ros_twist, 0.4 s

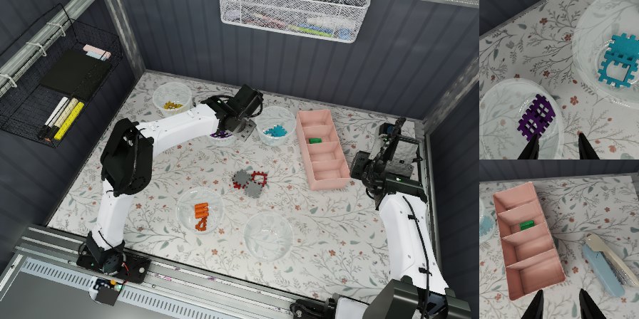R 387 -309 193, 72 5 -70, 0 -100 -7, 35. L 482 61 122, 60 3 -80, -31 -91 -27, 36. Camera -94 -89 864, 51 14 -85, 25 -97 0

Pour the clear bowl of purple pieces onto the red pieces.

right_twist: {linear: {x: 0.000, y: 0.002, z: 0.000}, angular: {x: 0.01, y: 0.00, z: 0.01}}
right_gripper: {position: 0.036}
left_twist: {linear: {x: 0.022, y: 0.019, z: -0.079}, angular: {x: 0.01, y: 0.01, z: 0.00}}
left_gripper: {position: 0.036}
